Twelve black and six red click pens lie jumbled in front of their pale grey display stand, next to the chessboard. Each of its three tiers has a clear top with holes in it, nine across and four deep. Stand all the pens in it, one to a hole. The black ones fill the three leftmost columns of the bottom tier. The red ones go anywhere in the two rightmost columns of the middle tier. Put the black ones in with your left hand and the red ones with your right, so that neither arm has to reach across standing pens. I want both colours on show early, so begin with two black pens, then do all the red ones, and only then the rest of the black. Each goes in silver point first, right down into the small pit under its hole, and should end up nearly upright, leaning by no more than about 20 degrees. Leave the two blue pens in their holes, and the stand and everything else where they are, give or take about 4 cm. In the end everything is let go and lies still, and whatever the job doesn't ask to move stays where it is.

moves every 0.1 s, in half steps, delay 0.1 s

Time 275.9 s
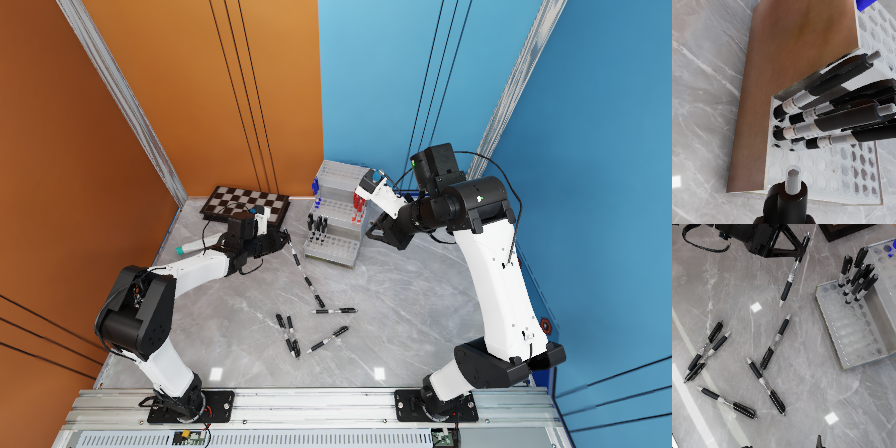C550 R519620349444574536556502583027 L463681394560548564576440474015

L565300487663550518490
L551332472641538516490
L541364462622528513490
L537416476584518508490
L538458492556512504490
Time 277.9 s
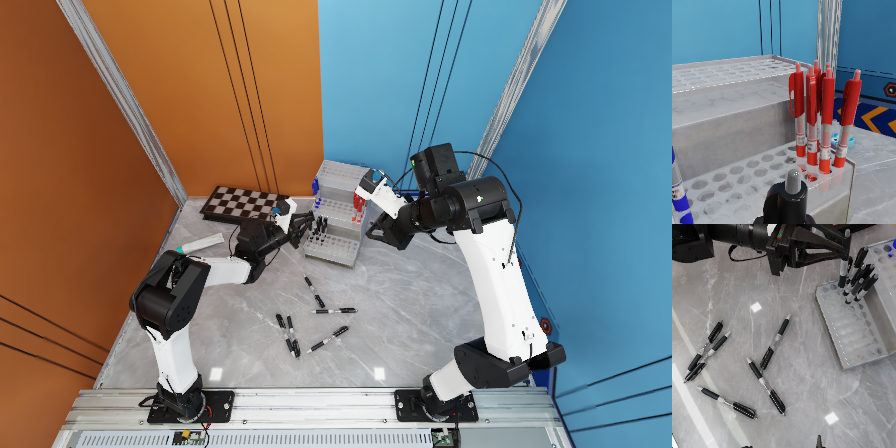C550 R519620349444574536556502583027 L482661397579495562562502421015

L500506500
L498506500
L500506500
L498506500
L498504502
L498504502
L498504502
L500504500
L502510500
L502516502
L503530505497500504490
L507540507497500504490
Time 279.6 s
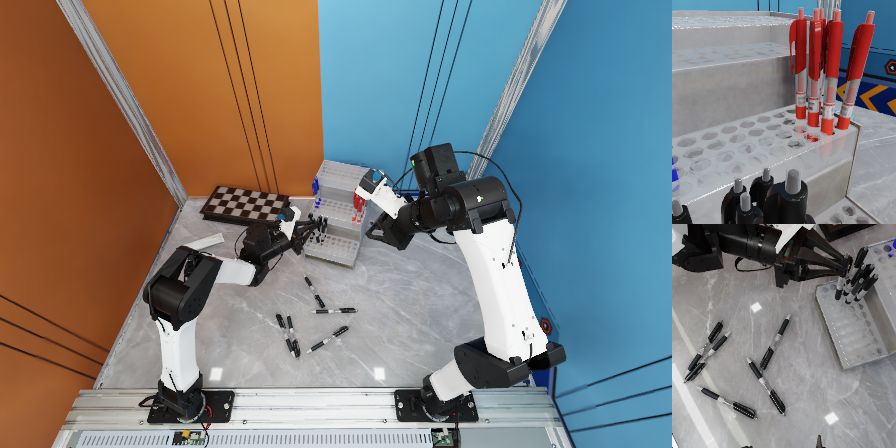C550 R519620349444574536556502583027 L483672398579501561561499421015

L502498500508498499490
L502494500508498499490
L500494500506500499490
L500496500506500499490
L500494500
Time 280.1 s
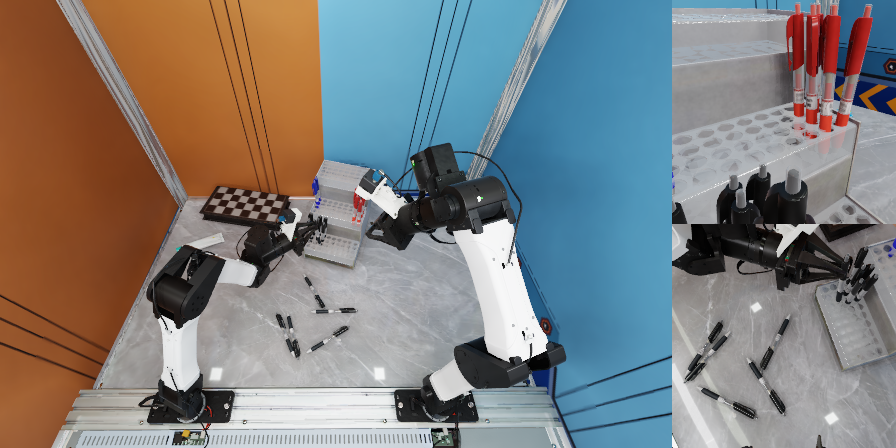C550 R519620349444574536556502583027 L484673398580500560560500420015

L500494500
L500494500
L500494500
hold
hold
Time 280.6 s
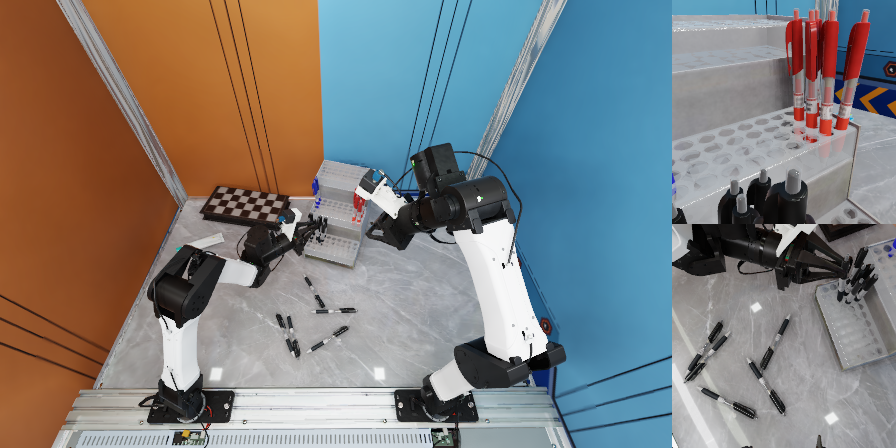C550 R519620349444574536556502583027 L484672398580499560560501420015

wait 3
L498504500
hold
L498506502
L500508502
L500518502
L499522504
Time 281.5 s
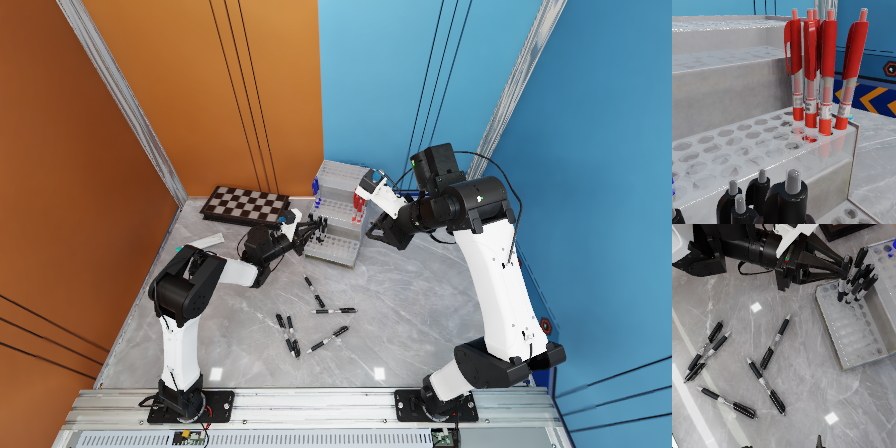C550 R519620349444574536556502583027 L484673398580499560560501420015

L503526507498498502490
L505526509495498503490
L508520512493498507490
L512518514488500510490
L513522518483500513490
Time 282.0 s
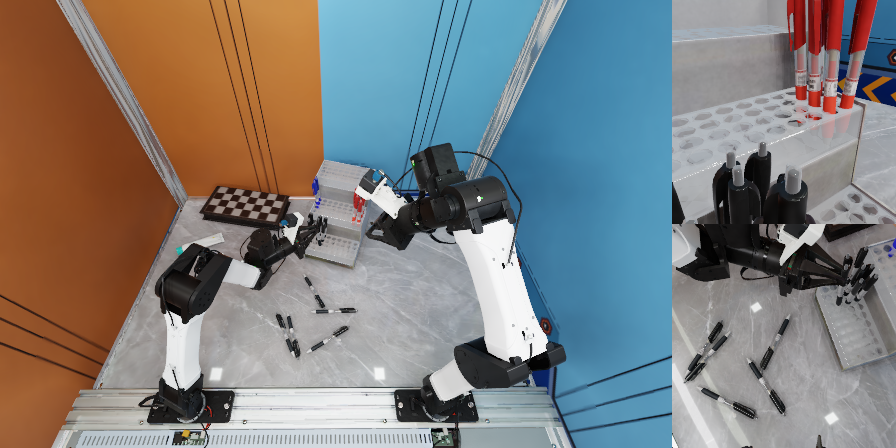C550 R519620349444574536556502583027 L485678399579501561561501421015

L511526518481500515490
L507528515483498513490
L504530511486498510490
L503526507491498507490
L503520505493500505490
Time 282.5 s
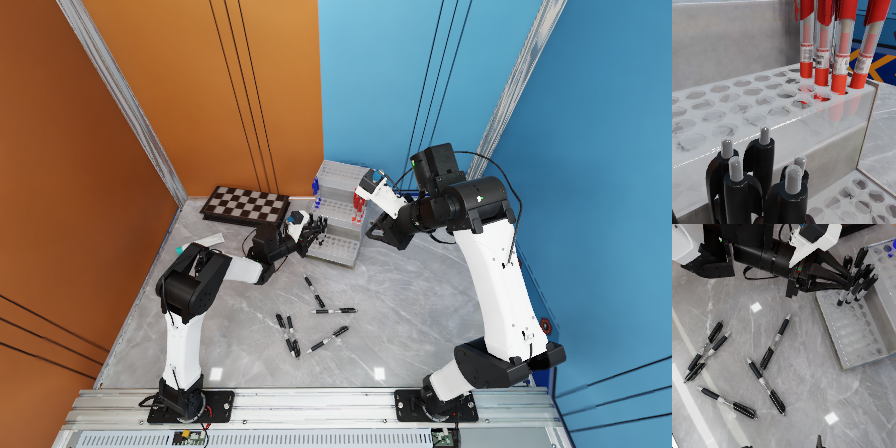C550 R519620349444574536556502583027 L486682401579511560561499421015

L501512504495500503490
L501506504
L501504504
L501504504
L501504504
L501504504
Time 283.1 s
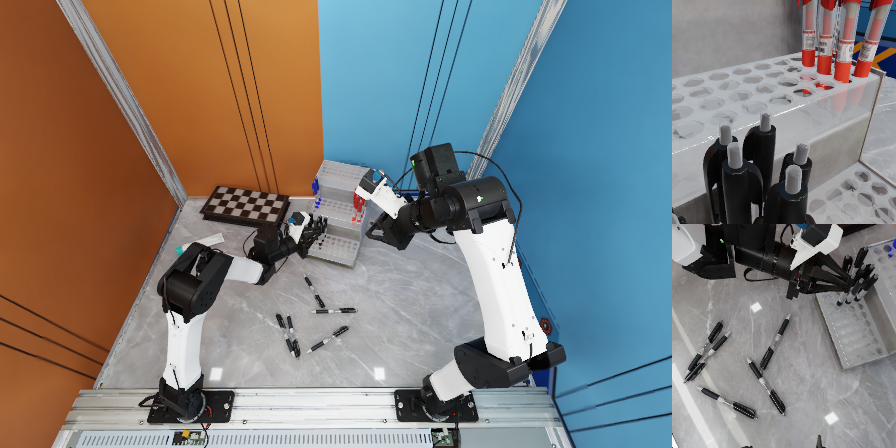C550 R519620349444574536556502583027 L486684401579513560561499421015

hold
hold
hold
hold
L498502500498500500514
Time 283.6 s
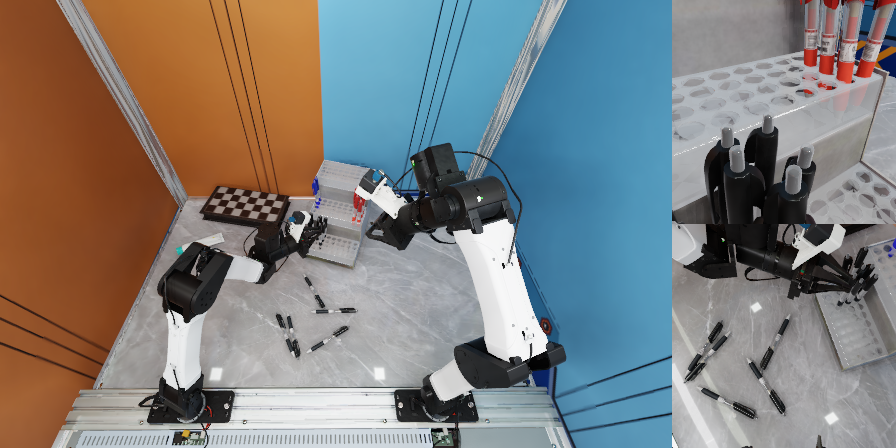C550 R519620349444574536556502583027 L487684402579513560561498421015

L500502500498500500506
hold
hold
L500494500
L500494500
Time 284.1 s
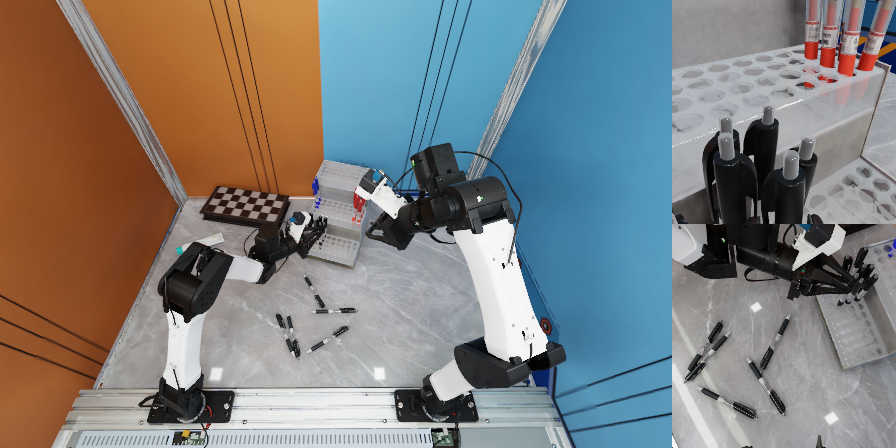C550 R519620349444574536556502583027 L487685401579515560561498421021

L500494500
L494492497
L489490492
L475484479502500500500
L462478463502500502500
L465480457505502519513
L476474461510504534513
L508496463514514561508
L530534456510522585500
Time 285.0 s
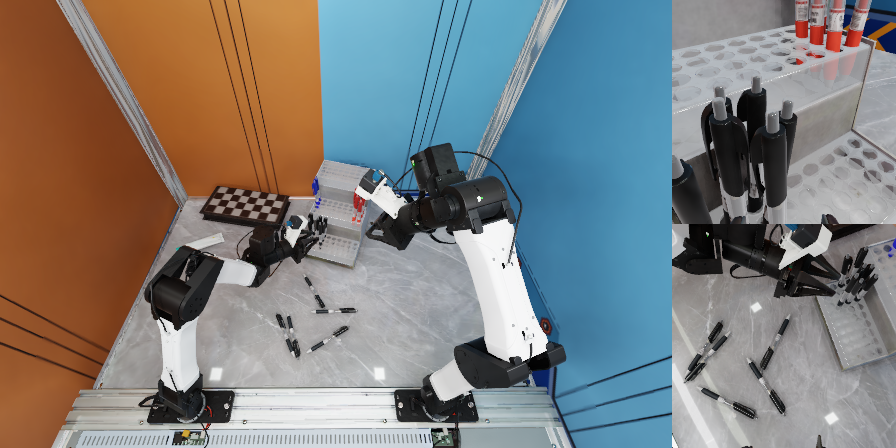C550 R519620349444574536556502583027 L483685396577522559560503420033

L537558437508534605500
L530562418507544615500
L507558400506554619500
L490552395506564621500
L480548393504574618500
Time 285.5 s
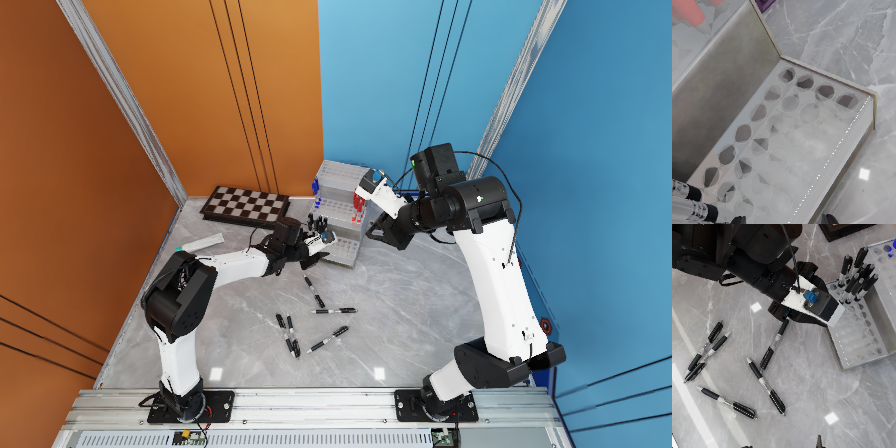C550 R519620349444574536556502583027 L493692386565562545527537411033

L474546392500582616500
L463546388495590613500
L449554384486594613500
L432548377479596610500
L423530379476596603500
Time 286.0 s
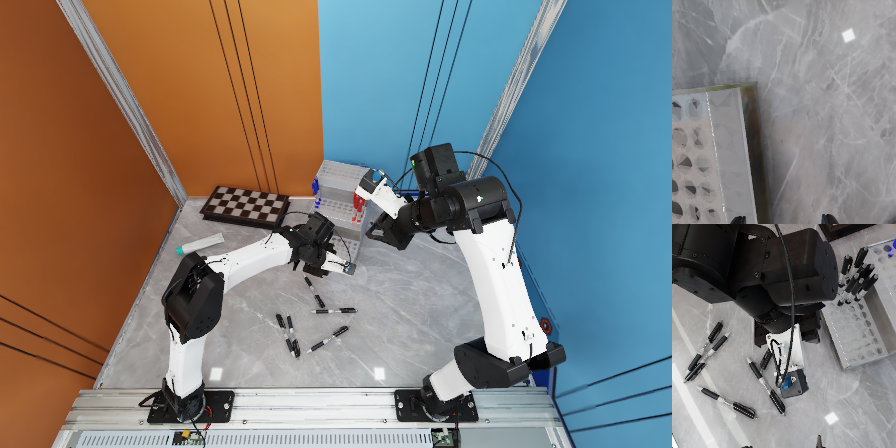C550 R519620349444574536556502583027 L496694371533591525456538419033

L423530395477580585500
L428536414478564567500
L435544440482540548500
L452542461484524532500
L464530475489512518500
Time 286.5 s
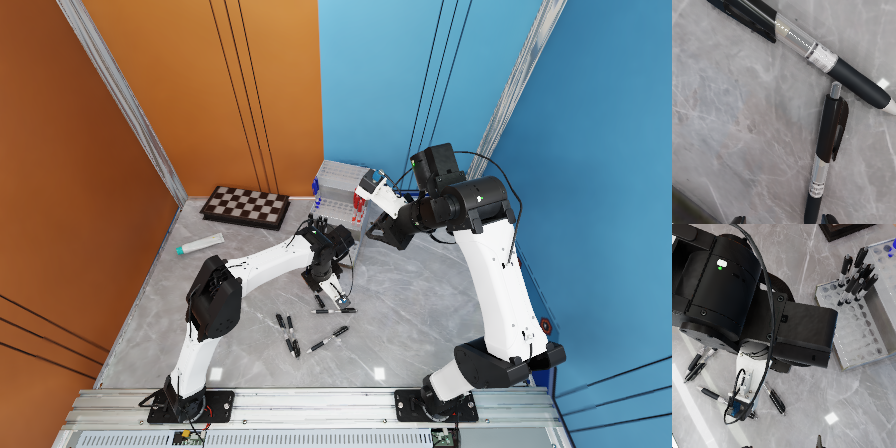C550 R519620349444574536556502583027 L491699358503599512417509445033

L470522476489506514500
L472518477490504512500
L475514479490502510500
L477514480490502510500
L477514480490502510500
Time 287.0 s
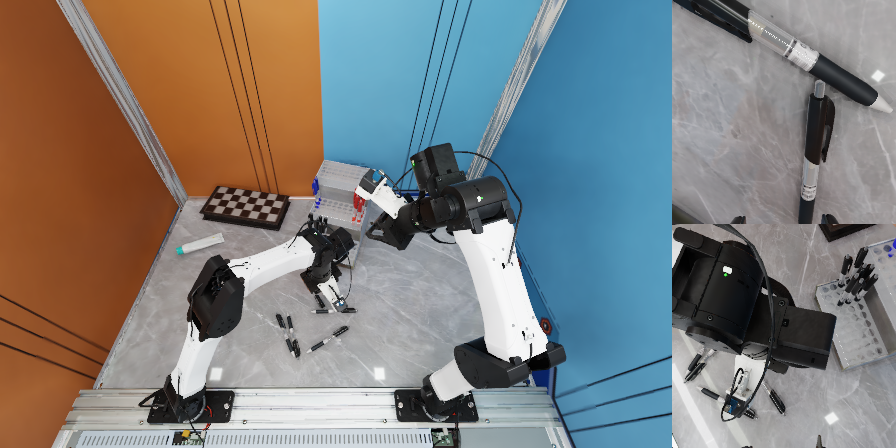C550 R519620349444574536556502583027 L489700358500599511415506448033

L477512480490500508500
L482510485493500507500
L490506490495500505500
L496500497
hold
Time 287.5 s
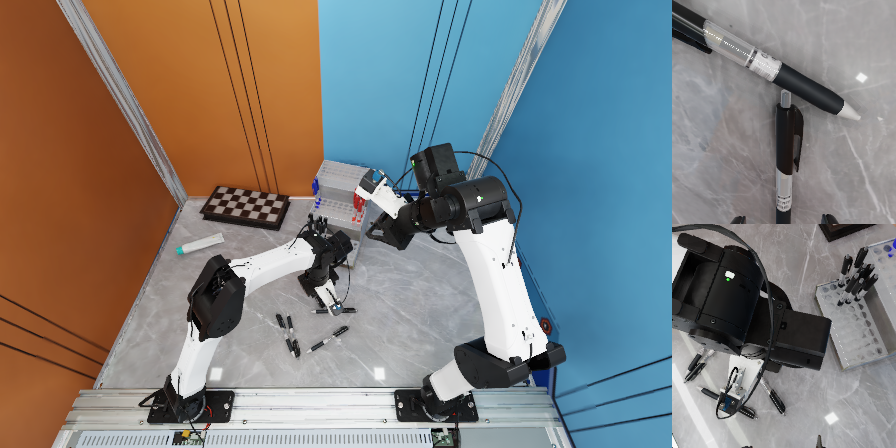C550 R519620349444574536556502583027 L486702355496600507414500448033

hold
L504498503
L504498503
L503498505
L504496503
L504496503
L504496503
L504496503
L502498502
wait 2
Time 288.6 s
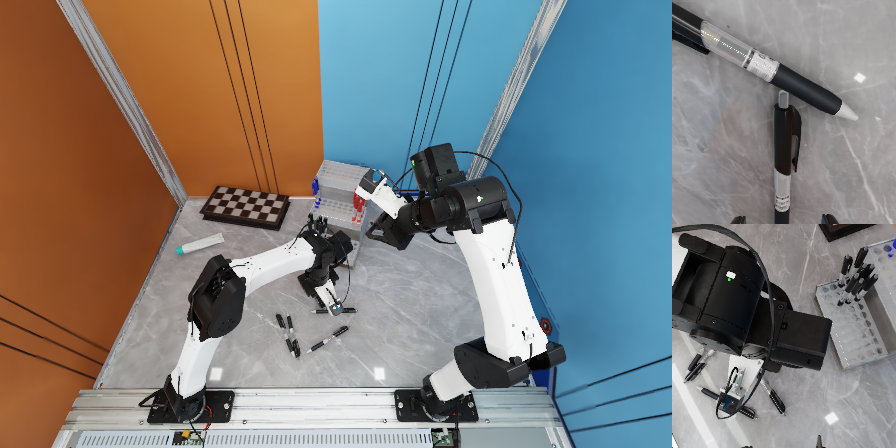C550 R519620349444574536556502583027 L486702355495600507414500448033

hold
L500508502
L498516502
L495536503
L491558503
L492568501
L495570503
L501558506
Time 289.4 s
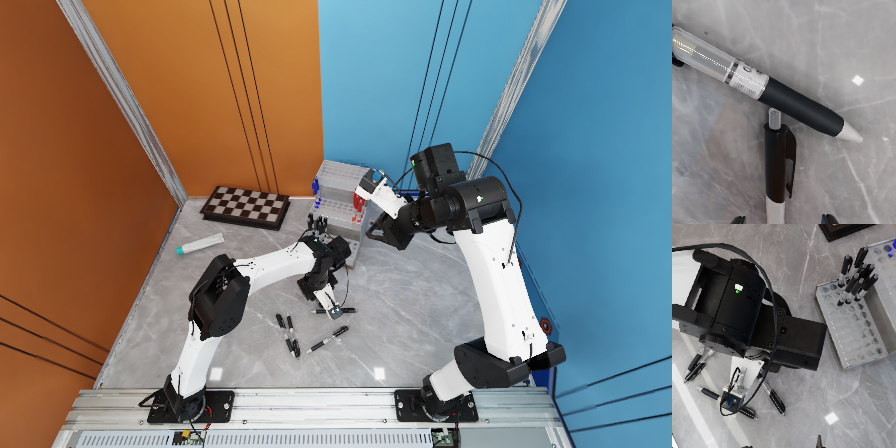C550 R519620349444574536556502583027 L485709355495600506415499448033

L503546507
L503532505
L499524504
L498518502
L494516499
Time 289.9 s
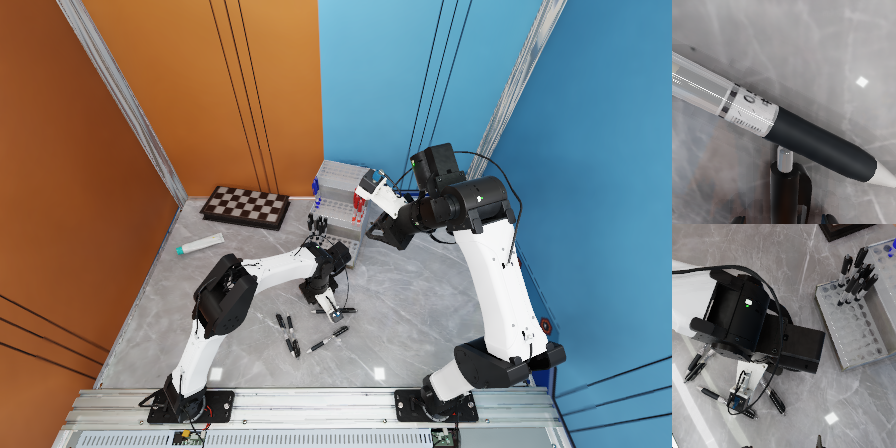C550 R519620349444574536556502583027 L486715356496600507415500448033

L494516497
L492516497
L492514497
L492514497
L492512497
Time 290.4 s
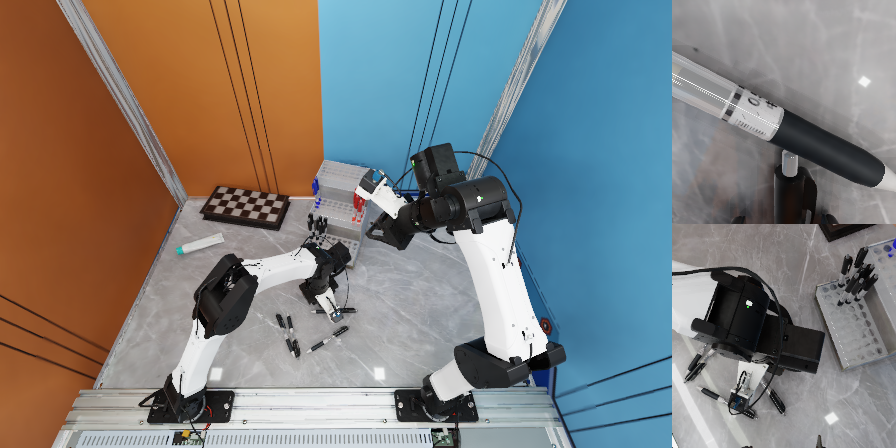C550 R519620349444574536556502583027 L486715356496600508415501448033

L496508497
L496506497
L496506497
L496506497
L496506497
L496506497
L496506497
L496506497
L496506497
L496506497
L496506497498502500473
L496506497498502502473
L493506495498500502487
